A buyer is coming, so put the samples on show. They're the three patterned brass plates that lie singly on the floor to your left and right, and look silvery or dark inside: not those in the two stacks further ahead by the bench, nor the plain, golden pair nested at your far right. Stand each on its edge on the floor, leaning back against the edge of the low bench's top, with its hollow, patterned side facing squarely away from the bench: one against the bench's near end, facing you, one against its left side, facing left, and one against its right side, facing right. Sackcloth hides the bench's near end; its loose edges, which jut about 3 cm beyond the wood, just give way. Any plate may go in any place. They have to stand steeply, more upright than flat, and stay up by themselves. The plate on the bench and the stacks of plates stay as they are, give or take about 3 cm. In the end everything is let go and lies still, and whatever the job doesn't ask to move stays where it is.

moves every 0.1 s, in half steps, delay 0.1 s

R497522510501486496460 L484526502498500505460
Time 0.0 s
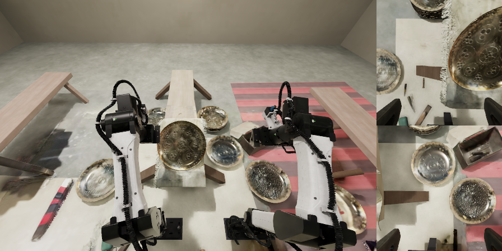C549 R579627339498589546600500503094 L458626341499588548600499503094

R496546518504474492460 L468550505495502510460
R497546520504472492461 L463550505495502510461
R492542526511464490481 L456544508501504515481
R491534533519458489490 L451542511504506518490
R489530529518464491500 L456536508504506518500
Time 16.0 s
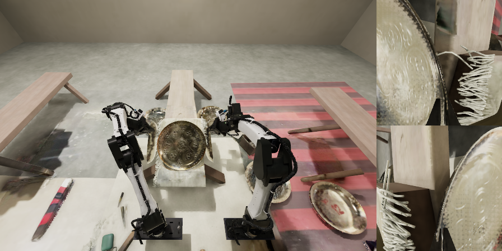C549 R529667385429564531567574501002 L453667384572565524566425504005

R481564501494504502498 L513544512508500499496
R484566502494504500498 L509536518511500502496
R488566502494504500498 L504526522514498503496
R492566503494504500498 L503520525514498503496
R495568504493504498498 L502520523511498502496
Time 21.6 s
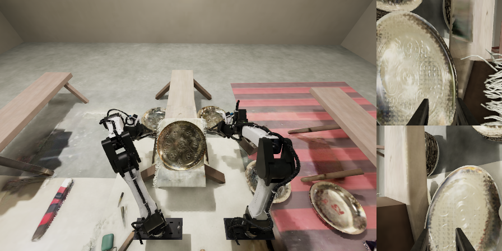C549 R540673390434560545567574499030 L446672384572557540561421503031

R558504426479500501500 L461438480513490512500
R553504423479498501500 L461436476513492512500
R554500421482498502500 L459430470513494512500
R565502415480500503500 L451424465515492512500
R550498420481500505500 L461428469513494512500
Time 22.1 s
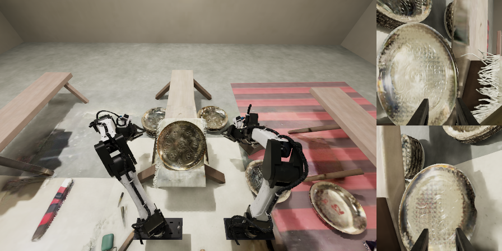C549 R556677384440565547570571493030 L437669381569555547560420504031

R546498422481500507500 L477432478512496515500
R544502416481500507500 L497436486510500516500
R555504412481502507500 L502440489507502514500
R542498421482500509500 L503442490507502514500
R537498421484500508500 L503446490507502514500
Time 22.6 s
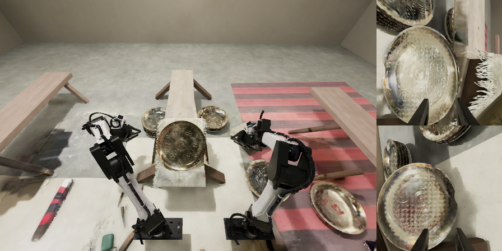C549 R570682378445568549572568486030 L433666379568554550560420504031

R536500417484500510500 L503452490507502514500
R546506409483502511500 L502464493504500511500
R533498420483502512500 L499484496501500508500
R529496421485502512500 L497504497
R528500418485502512500 L496514499
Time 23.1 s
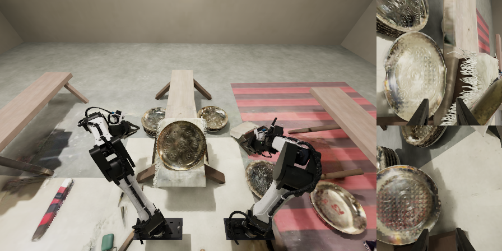C549 R584686372450570551573566480030 L433658378565555553565424500031

R537506410483504512500 L497514499
R524500419483502512500 L500510500
R520502420484502514500 L500510500
R521508416484502514500 L500508500
R533516409482506515500 L500508500
